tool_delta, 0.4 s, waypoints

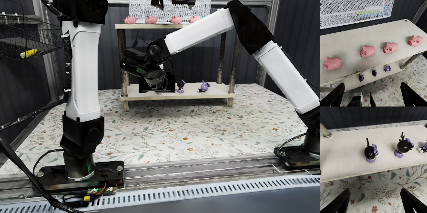R -4 246 805, 12 54 83, 99 -4 -11, 83. L 55 -40 815, 20 51 83, 97 0 -24, 93. Camera 364, 0 37 93, 100 0 0

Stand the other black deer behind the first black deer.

R517503487503496503510 L500500500501500500501
